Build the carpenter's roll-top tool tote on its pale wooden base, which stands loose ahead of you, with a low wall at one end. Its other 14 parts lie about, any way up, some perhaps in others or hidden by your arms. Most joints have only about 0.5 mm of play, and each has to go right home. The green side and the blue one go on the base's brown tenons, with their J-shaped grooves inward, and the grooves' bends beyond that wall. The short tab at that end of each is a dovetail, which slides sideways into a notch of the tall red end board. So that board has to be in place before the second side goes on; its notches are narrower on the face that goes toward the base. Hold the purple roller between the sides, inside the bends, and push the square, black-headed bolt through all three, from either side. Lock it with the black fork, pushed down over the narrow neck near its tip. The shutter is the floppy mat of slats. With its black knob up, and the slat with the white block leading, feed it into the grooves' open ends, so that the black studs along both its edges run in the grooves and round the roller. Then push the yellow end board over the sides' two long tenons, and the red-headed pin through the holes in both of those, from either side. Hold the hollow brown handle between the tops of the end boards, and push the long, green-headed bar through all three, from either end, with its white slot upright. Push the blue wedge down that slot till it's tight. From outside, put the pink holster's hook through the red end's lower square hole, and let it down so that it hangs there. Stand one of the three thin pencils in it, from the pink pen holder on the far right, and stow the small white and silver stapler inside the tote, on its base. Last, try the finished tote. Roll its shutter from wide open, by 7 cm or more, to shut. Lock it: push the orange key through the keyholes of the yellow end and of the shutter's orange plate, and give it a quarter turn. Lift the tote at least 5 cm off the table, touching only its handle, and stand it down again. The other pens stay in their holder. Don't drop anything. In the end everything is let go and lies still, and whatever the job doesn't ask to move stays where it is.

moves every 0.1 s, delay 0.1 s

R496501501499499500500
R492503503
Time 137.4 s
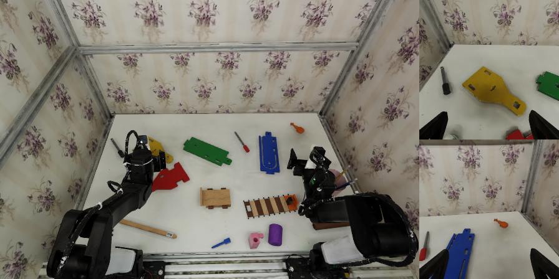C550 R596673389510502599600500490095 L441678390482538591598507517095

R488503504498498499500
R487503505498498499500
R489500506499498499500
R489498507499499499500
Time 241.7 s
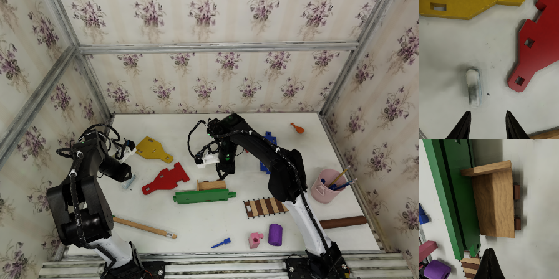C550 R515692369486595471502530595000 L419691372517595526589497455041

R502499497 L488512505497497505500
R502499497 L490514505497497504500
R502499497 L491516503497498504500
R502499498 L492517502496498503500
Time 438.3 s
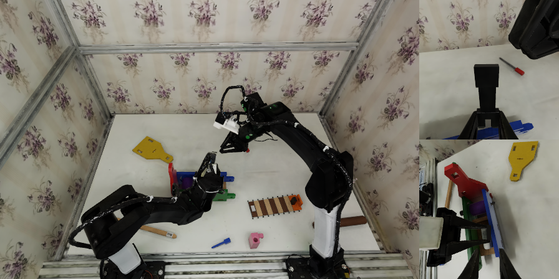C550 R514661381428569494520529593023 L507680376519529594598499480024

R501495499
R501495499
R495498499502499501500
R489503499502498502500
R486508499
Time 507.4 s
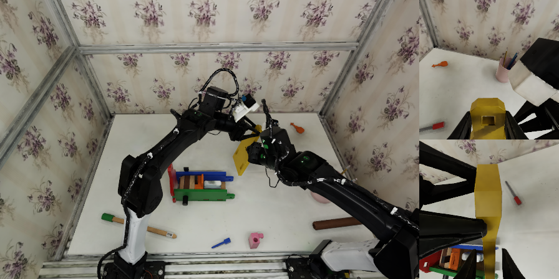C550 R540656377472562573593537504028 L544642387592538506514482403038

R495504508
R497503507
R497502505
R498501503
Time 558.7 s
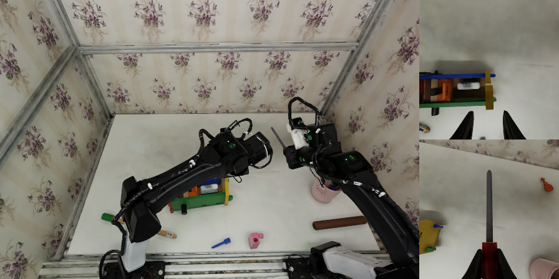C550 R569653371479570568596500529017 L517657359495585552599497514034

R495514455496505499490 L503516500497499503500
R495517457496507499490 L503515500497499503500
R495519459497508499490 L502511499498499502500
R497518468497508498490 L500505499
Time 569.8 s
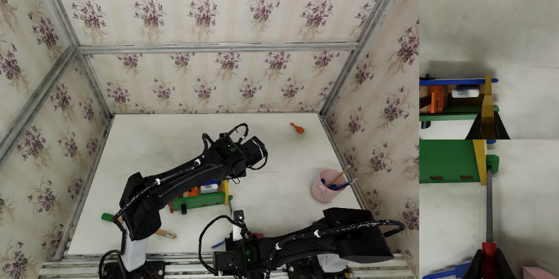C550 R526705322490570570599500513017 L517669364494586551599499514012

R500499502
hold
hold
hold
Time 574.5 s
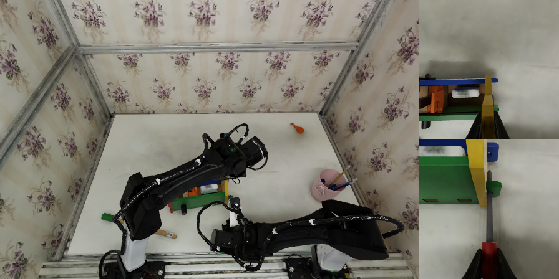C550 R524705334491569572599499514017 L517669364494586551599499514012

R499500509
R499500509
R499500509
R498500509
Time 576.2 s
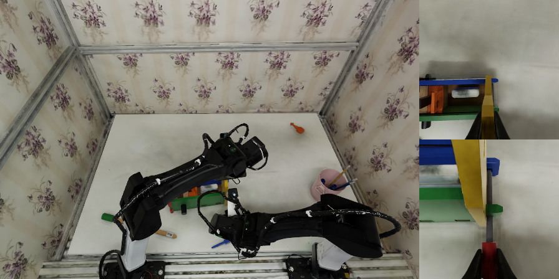C550 R523705342491569572599499514017 L517669364494586551599499514012

R498497510501501500490
R497497512
R497497510
R497497512
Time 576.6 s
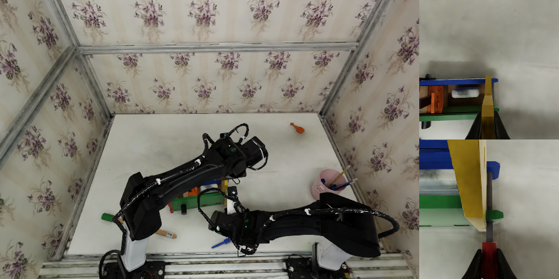C550 R523705344491569572599498514017 L517669364494586551599499514012

R497497514
R496497514
R496498515
R497498514
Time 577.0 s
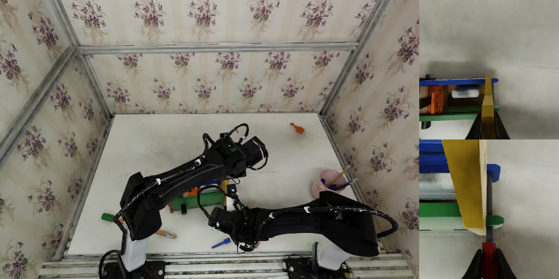C550 R523705346491569572599497515017 L517669364493586551599499514012

R497497512
R498497511
R498497508
R498497507
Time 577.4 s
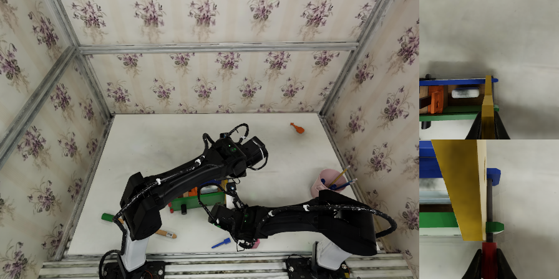C550 R522705347491569571599498515017 L517669364493586551599499514012

R498497506
R498497506
R498497505
R497498504
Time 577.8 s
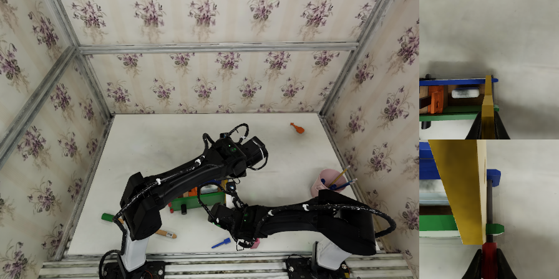C550 R522705348491569571599497515017 L517669364493586551599499514012

R498498504
R498498504
R498498504
R498497504
R498497504
R498498504
R498498504
R498498504
R498497504
R498497504
R498498504
R498498504
R498498504
R498498504
R498498504
R499499501501500501490 L500500499
R499500498500499500490
L501500500
L501499500
R506500501500501500490 L508499501500502500490
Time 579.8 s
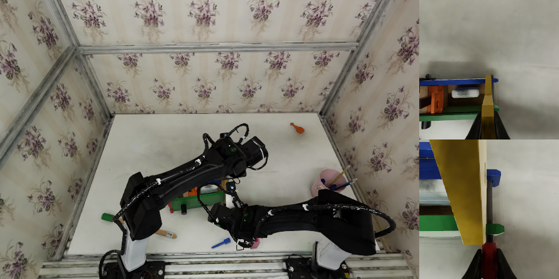C550 R522705348491569571599497515017 L517669364493586551599499514012

R512500504500503500490 L514500503500503500490
R518501505500504500490 L519499505500504500490
R523501506500505500490 L523499507501505499490
R522501505500505499490 L520499506501505498490
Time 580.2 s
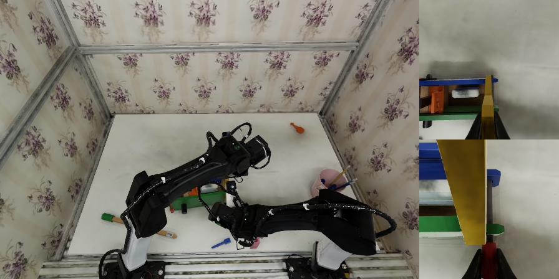C550 R523705349490570571599499514017 L519669365491586550599503514012

R525501504500506498490 L522499505501506497490
R527501504500506497490 L524499505501506496490
R529501504500506496490 L525498505501506496490
R526501502501506496490 L523499503501506496490
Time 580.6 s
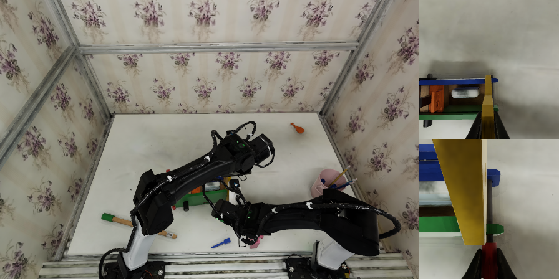C550 R525705351491570571599501512017 L522669367491586551599503512012

R524501501501505496490 L521499502501505496490
R525501501501505496490 L521498502501505496490
R527501501501506496490 L523498502501506496490
R528501501500506495490 L524498502501506495490
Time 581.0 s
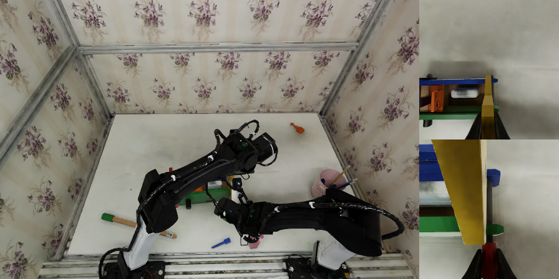C550 R527705351491570571599502511017 L524669368492586551599504510012

R526501500500506495490 L522498502501505496490
R523501500501505495490 L519498500501505496490
R521500499501504496490 L517499499501505496490
R520500498501504496490 L515499499501504495490
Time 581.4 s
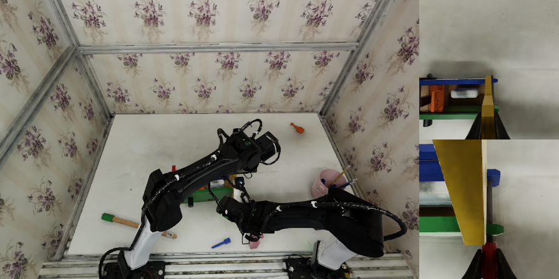C550 R529705352493570571600501509017 L526669369492586551600504509012

R520501498501504496490 L515499499501504495490
R519501498501504496490 L515499499501504496490
R518500498501504495490 L513499499501504496490
R515500498501503495490 L512499499501503496490
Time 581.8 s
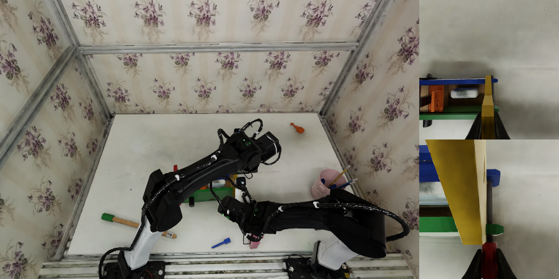C550 R530705352493570571600502508017 L527669369494586551600503507012

R512500499501503495490 L510499499500502497490
R510500500501502496490 L508499500500502497490
R508500500501502497490 L506499500
R505500500 L504499500
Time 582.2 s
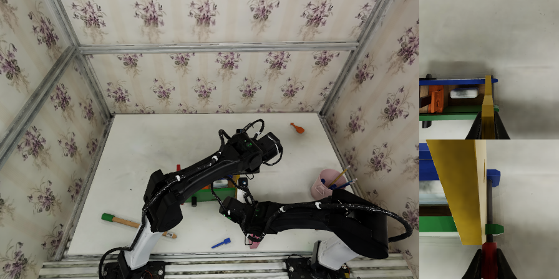C550 R533705352496570572600499506017 L529669368496586551600501506012

R502500500 L502499500
hold
hold
hold
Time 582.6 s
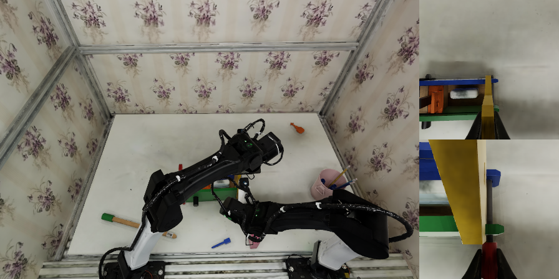C550 R534705352498569572600498505017 L530669368498586551600500505012

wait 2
R498500501
R498500501
R498500501
R498500501
R498500500500499500531
R498500500500499500531
R496500500499499501522
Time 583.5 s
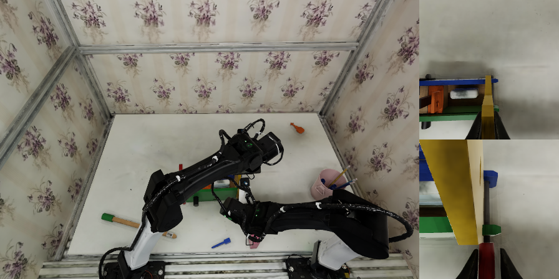C550 R538705352503568573600492503046 L530669368498586551600500505012

R485499499498497505500
R485499499498497506500
R485499499498497505500
R486499499498497505500
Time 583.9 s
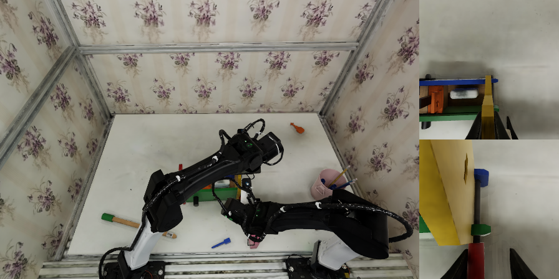C550 R538705352503568573600493503046 L530669368498586551600500505012

R487498499498497505500
R489494495499497504500
R493491490499498502500
R497488487
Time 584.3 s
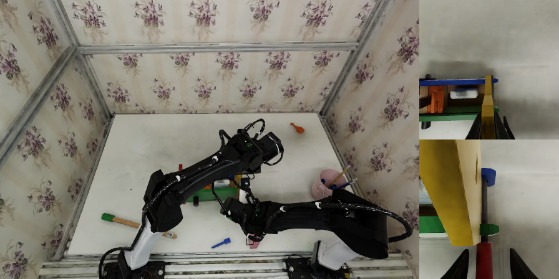C550 R535705352500570572600496504046 L530669368498586551600500505012

R500485485
R503483486
R505482486
R506483485
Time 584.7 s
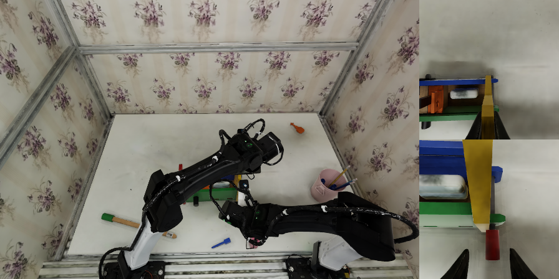C550 R533702347497571571600498506046 L530669368498586551600500505012

R507483484501501499500
R509483482502500499500
R511483481502500498500
R512483480503499498500
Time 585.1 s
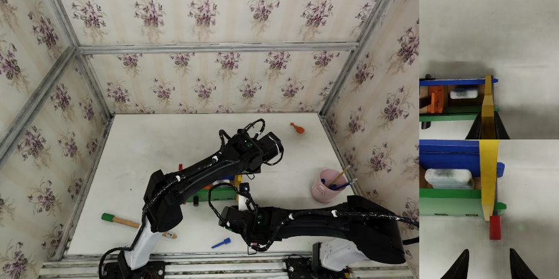C550 R533699342495571570600499508046 L530669368498586551600500505012

R514483479503499498500
R517482476503497498500
R521481474503496498500
R529480473503493498500
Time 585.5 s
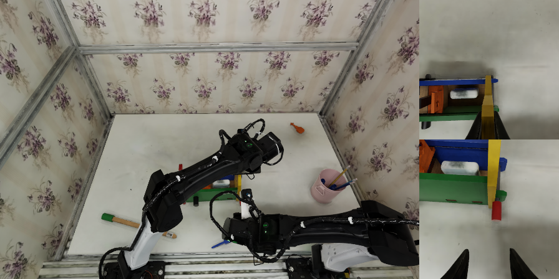C550 R533693332489571569599501515046 L530669368498586551600500505012

R538482474503491496500
R536490484503494495500
R539492495503493494500 L499499500500500500531
R542493503504491493500 L499499500500500500531
